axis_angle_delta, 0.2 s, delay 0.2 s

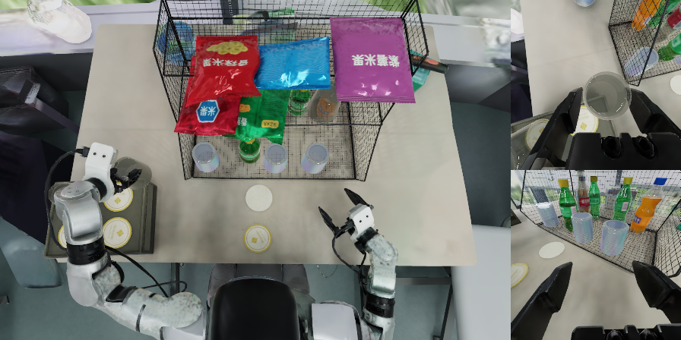R 250 -209 89, 80 50 -33, 53 -85 1, 82. L 329 304 187, 60 -18 -78, -28 -96 1, 58. Camera 136 -3 843, 26 0 -96, -3 -100 -1

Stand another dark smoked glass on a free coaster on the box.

right position: 1.5 0.8 -1.2; rotation: 0.19 -0.34 -0.92 2.0; gripper: 8.2
left position: -4.3 3.4 1.0; rotation: -0.03 -0.14 0.99 5.9; gripper: 4.6
